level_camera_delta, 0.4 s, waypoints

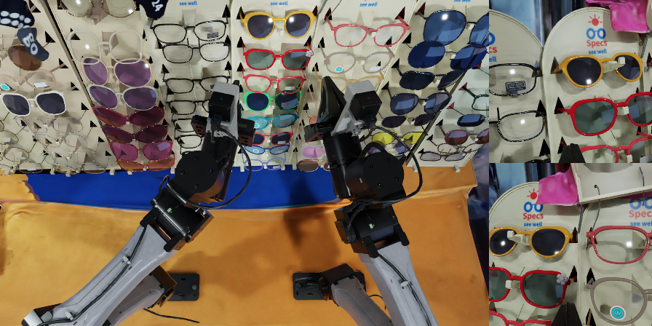R 148 443 298, -20 -18 96, 98 3 20, 0. L -8 448 292, 23 -13 96, 97 2 -23, 0. Camera 903, 1 94 33, 100 -2 0

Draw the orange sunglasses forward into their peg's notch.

R498461544464510491500 L500451539470499511500
